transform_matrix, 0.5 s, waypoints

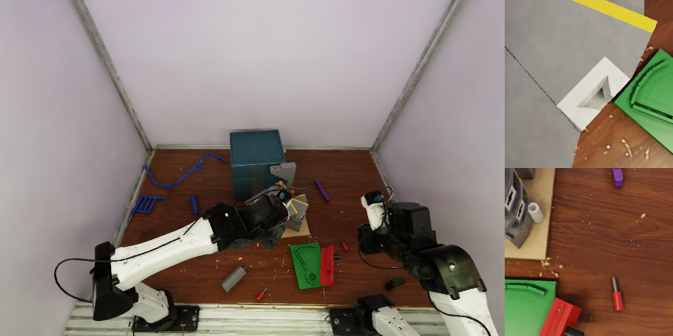R 190 -268 256, 64 11 -76, 17 -99 0, 0. L 207 -19 234, 47 -40 -78, -65 -76 0, 0. Camera -110 35 874, 64 1 -77, 2 -100 0
right matrix: 0.751 0.167 0.639 0.190 0.128 -0.986 0.107 -0.268 0.648 0.001 -0.762 0.256; gripper: 0.000
left matrix: 0.597 -0.649 0.472 0.207 -0.509 -0.760 -0.403 -0.019 0.620 0.000 -0.784 0.234; gripper: 0.000

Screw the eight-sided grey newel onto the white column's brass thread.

right matrix: 0.754 0.172 0.634 0.190 0.133 -0.985 0.109 -0.269 0.643 0.002 -0.766 0.256
left matrix: 0.600 -0.643 0.475 0.249 -0.508 -0.766 -0.395 0.047 0.618 -0.004 -0.786 0.233
